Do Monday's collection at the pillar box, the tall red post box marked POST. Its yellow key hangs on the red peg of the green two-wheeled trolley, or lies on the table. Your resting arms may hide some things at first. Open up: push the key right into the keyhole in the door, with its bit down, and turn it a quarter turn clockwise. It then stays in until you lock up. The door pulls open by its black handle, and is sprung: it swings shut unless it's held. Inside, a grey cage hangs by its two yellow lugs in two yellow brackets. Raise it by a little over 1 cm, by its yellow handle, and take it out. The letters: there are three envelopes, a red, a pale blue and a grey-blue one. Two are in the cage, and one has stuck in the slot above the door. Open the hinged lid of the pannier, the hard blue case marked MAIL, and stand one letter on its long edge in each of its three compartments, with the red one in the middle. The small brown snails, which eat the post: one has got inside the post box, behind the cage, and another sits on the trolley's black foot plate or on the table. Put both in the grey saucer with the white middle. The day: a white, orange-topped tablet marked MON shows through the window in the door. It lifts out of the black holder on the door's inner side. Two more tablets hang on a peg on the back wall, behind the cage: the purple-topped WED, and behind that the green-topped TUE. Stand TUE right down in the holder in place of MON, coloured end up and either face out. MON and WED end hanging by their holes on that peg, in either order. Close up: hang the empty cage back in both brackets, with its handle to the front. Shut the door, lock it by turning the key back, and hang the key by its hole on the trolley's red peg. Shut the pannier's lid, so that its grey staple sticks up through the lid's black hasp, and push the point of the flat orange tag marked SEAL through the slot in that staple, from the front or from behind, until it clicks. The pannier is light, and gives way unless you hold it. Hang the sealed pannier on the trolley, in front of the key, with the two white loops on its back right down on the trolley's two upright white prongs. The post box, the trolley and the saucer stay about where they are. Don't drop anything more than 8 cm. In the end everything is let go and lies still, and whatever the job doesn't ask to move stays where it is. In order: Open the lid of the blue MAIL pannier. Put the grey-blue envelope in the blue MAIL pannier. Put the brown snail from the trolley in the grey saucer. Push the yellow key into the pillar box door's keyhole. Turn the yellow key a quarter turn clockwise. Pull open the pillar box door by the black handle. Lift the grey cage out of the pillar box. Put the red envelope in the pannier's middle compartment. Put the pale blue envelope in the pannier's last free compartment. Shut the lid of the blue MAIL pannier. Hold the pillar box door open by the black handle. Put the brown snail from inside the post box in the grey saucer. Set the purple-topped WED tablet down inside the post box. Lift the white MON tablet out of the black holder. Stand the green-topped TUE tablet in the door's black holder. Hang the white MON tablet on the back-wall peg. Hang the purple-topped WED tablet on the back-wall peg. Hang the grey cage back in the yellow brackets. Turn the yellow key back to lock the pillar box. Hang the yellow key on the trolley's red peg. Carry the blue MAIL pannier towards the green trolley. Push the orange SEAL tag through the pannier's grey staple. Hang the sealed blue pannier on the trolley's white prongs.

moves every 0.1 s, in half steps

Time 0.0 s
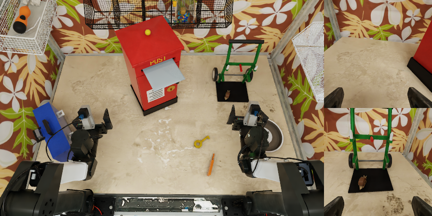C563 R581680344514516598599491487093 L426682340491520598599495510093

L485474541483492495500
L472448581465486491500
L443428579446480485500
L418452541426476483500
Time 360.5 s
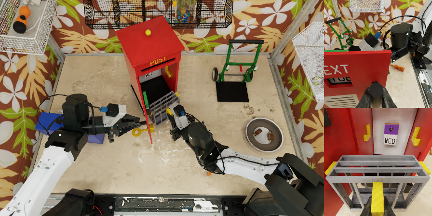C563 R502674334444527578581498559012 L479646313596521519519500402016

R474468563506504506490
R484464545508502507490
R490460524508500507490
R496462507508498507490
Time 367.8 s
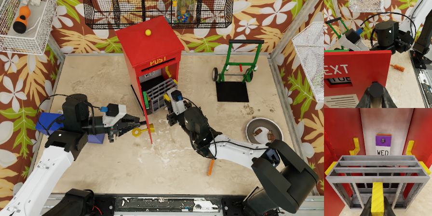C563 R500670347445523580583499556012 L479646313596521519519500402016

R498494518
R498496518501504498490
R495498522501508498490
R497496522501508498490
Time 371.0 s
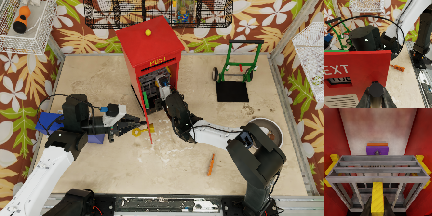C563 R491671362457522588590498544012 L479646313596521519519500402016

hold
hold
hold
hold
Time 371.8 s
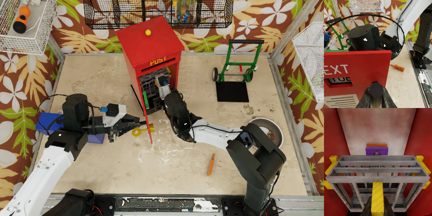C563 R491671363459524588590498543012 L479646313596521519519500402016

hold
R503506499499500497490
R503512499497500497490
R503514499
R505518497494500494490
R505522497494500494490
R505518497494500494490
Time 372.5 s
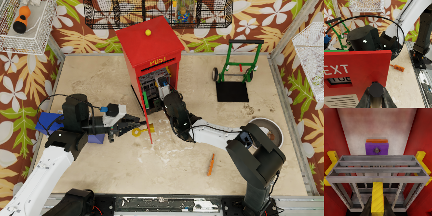C563 R491673362459526587590498543012 L479646313596521519519500402016

R505512497
R504510499
R504508499
R504508499
R504508499
R504508499
R504508499
R504508499
R503508499
R503508499
R501508498
R503508497
R501508496
R503508499
R503508499
R503508499
R501508496
R501508496
R503508499
R503508499
R503508499
R501508496
R503506499
R503508499
R503508499
R501508496499500497529
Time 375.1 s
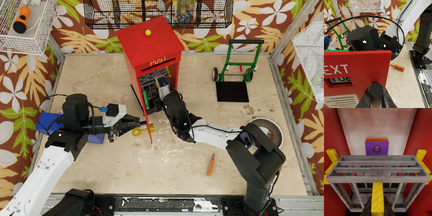C563 R491673362459527587590497543015 L479646313596521519519500402016

R501508496499500497529
R501506496499498497522
R501508498
R499506497
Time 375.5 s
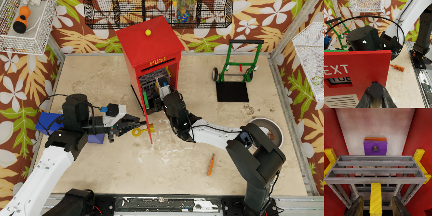C563 R492673363460527588591497542039 L479646313596521519519500402016

R497506495
R497506495
R497506495
R516496457
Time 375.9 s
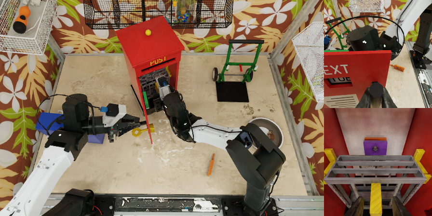C563 R492673362460527588591497542039 L479646313596521519519500402016

R532484420
R576480413498492499500
R600462429503488505500
R625472462506482506500
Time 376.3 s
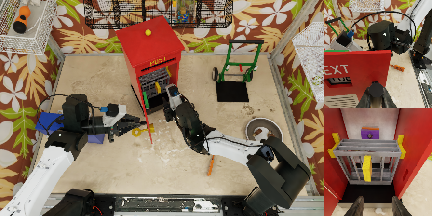C563 R505672351460530587590497543039 L479646313596521519519500402016

R641492486506478506500
R638506489507472504500
R624504481509464505500
R593492471513460506500
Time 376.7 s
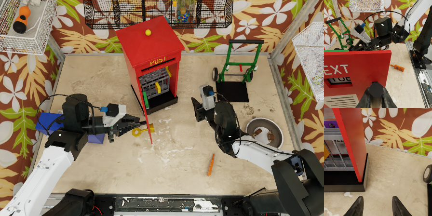C563 R534676353459531586590499543039 L479646313596521519519500402016

R570486466515460505500
R541484463516462503500
R527486462514466502500
R504486468512472502500
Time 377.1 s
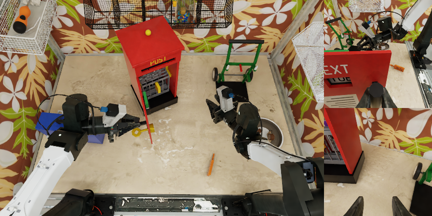C563 R546676351452527583586500550039 L479646313596521519519500402016

R490486472510478501500
R481486475510480501500
R484490478508484501500
R486492479507486498500
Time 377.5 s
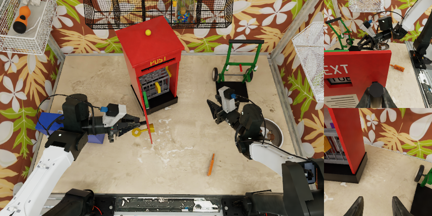C563 R546675350448525581584500554039 L479646313596521519519500402016

R487494481507488498500
R489494482507490498500
R489494482504490499500
R489494482504490499500
R489494482504490499500
R489494482504490499500
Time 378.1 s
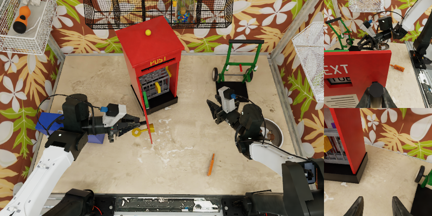C563 R546674350447525581584500555039 L479646313596521519519500402016

R489494482504490499500
R490496484504492499500
R493500489503494499500
R497500495
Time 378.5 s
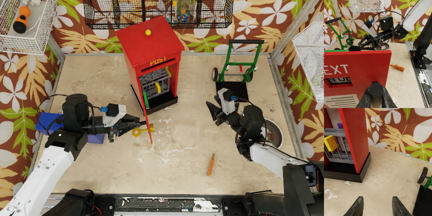C563 R545674348444524580582499557039 L479646313596521519519500402016

hold
hold
hold
hold
L522500503500484500490
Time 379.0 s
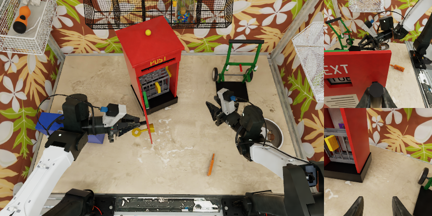C563 R544674348444524579581499558039 L480646313596521519520500402016

L544498506500468500490
L561498513498452499490
L565498521499446497490
L563498526499446496490
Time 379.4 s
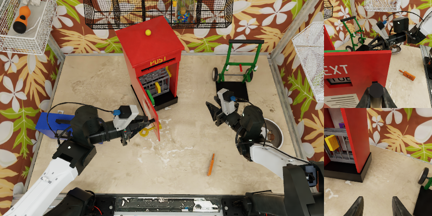C563 R544674348444524579581498558039 L488646315589523540542500409016

L560498530499446496490
L558498535499446496490
L555498539501444496490
L553498544501444496490
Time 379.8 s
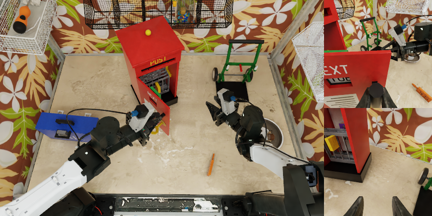C563 R544674348444523579581498558039 L496646319574523563565500424016

L550498547501444496490
L547498551501444496490
L544498554501444496490
L539498556501444496490
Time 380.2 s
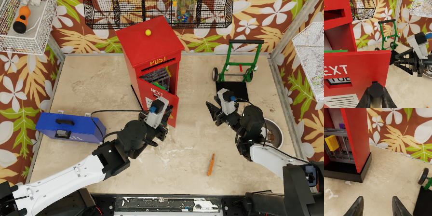C563 R544674348444523579581498558039 L504646327553523582584500446016

L536498560503444497490
L529498560503444497490
L526498563503444497490
L520498563503446499490
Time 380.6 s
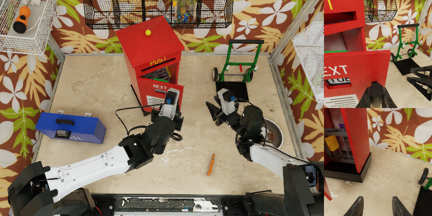C563 R544674348444523579581498558039 L509646336528522593596500471016

L515498564503446499490
L511496564503446499490
L507496565503444499490
L501496561503448499490
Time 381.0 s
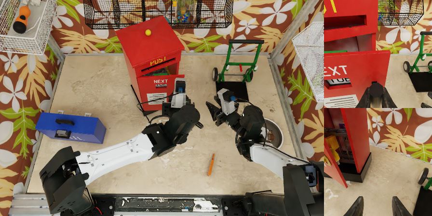C563 R544674348444523579581498558039 L511646346500522597600500499016

L498496554503454499490
L497496543503462499490
L495496536502468501490
L493496529502474501490
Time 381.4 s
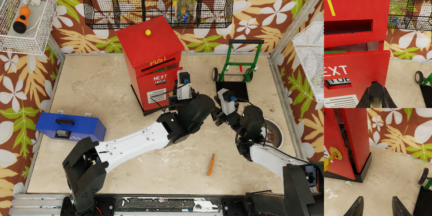C563 R544674348444523579581498558039 L510646352482522596598500518016

L492496525502478501490
L491496522502480501490
L491496522502480501490
L491496522504480501490
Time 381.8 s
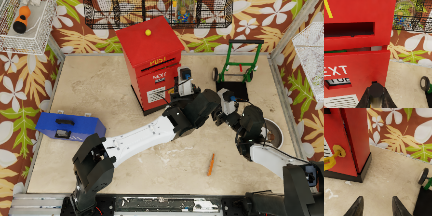C563 R544674348444523579581498558039 L510646355474522594596500527016

L489496522504480501490
L491496516504486501490
L492496512504490501490
L493496508504492501490
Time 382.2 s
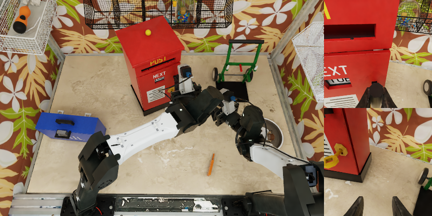C563 R544674348444523579581498558039 L510646357470522593595500531016

L496496507504494501490
L496496507504494501490
L494496506504494501490
L494496506504494501490
L494496506504494501490
L494496506504494501490
L494496506504494501490
L496496507504494501490
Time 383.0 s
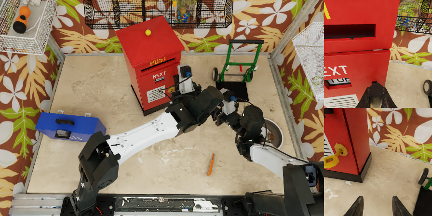C563 R544674348444523579581498558039 L510646357470523593595500531016

L498498506
L499498504
L499496502
L499498502
L499496504
L499498504
L499498504
L499496502
L499496502
L499496504
L499496504
L499498504
L499498502
L499496502
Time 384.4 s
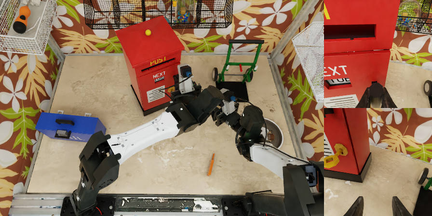C563 R544674348444523579581498558039 L510646357469523593595500531016

L499496504504496501530
L499498504504496501530
L497498503504496501522
L496502501501496503500
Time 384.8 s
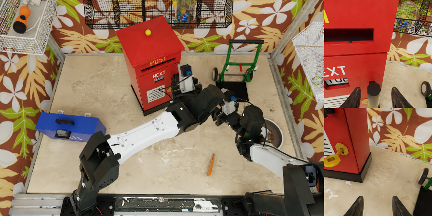C563 R544674348444523579581498558039 L510645357471522593595498531045

L494504500501496504500
L492504499500494506500
R480500498490506524500 L490506499502494507500
R459500495478512548500 L490506499502494507500
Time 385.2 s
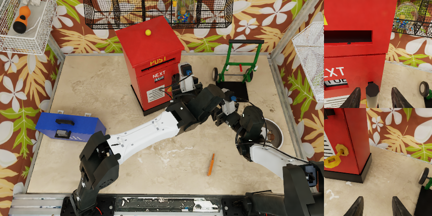C563 R543673347443522579582503558039 L511645357471522593595497530045

R445500495469518566500 L501492458500492506500
R442502498463522576500 L512478416498490508500
R452500499461526582533 L464466402485494501500
R458498499461528584533 L405466403474500502500
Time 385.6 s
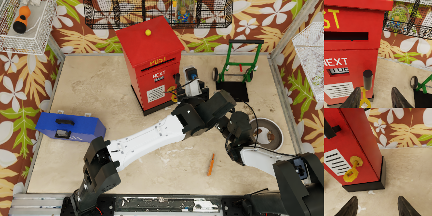C563 R532674345441517579578539549063 L514641348475528593596494528045

R463494499460528586517 L336484422462496500500
R465492497462528587500 L303474439459492491500
R468496496461528588500 L305482448455486482525
R468500494461528588500 L317510448451484482525
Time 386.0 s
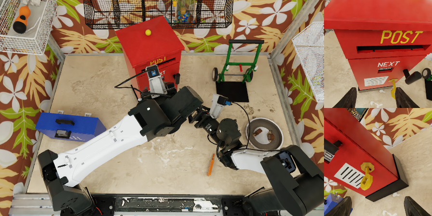C563 R524674342444510582559574532072 L487634340476547585594490532063

R468500496461528588500 L326540453447478483536
R470498497463526589500 L330556454445474482523
R473498500468526582500 L329560456447466481512
R475496505471524577500 L329558456448460479500
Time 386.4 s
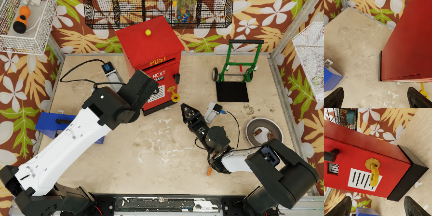C563 R518675340449505586529595511072 L460639337472569566586487550092

R481492508479522565500 L334558455450454478500
R484488512484518556500 L336560454452450478500
R493490510490514539500 L344564450455446477500
R497494510494510525500 L346566449455444475500
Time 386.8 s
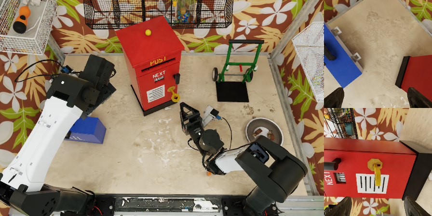C563 R515674340454501589506600502072 L433647334468585541565488575092

R499496508498508514500 L349568448459444472500
R496500507499506508500 L353572449459444470500
R494502506499504504500 L362580454460448468500
R494504506 L367586457460452466500
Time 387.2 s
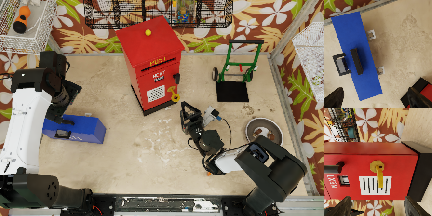C563 R516673340456499590502600502072 L407656329474595517532492594092

R494504506 L384578463468462469500
R494506506 L398566470476468469500
R492506506 L425548478485480476500
R492506506 L441538481487486481500
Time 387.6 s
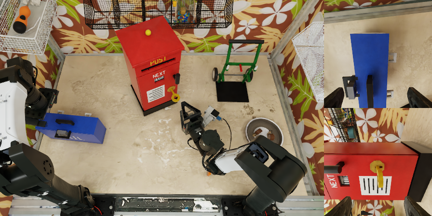C563 R516673340456499590502600502072 L389666327488599504511498599092

R494506506 L468524483489494488500
R494506506 L488512484491500495500
R494506506 L499506483492502499500
R492506506 L502504482491502501500
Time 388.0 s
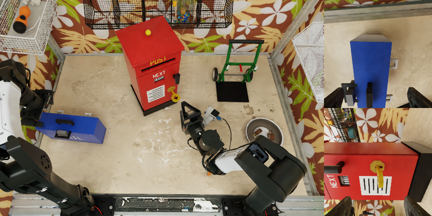C563 R516673340456499590502600502072 L387668327493600503508497600092

R492506506 L500504481491502501500
R492506506 L498504480491502501500
R494506506 L498504480491502503500
R494506506 L498504480491502503500
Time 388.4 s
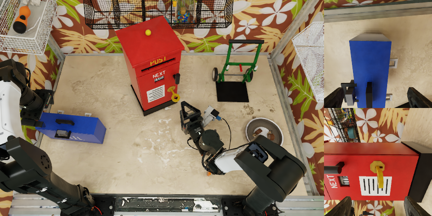C563 R516673341456499590502600502072 L387668327493600504509497600092

R494506505 L498504480491502503500
R495506503 L498504480491502503500
R495506503 L498504480491502503500
R495504503 L498504480491500503500
R495504503 L498504480491500503500
R495504503 L498504480491500503500
R495504503 L498504480491500503500
R495504503 L498504480491500503500
R495506503 L497504482491500503500
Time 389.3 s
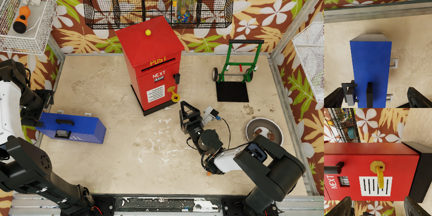C563 R515673341457499590501600502072 L387668327493600503509498600092

R497506501 L497504484493500502500
R499504502 L498504487493500502500
L499504491
L501504492
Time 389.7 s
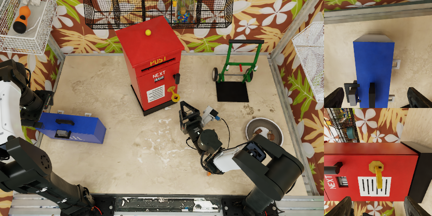C563 R515674341457500590502600501072 L386668326492600501509499600092

L499504491
L498504493
L498504493
L500504494
R495500515 L500504494
R488500530 L500504494
R489500528 L500504494
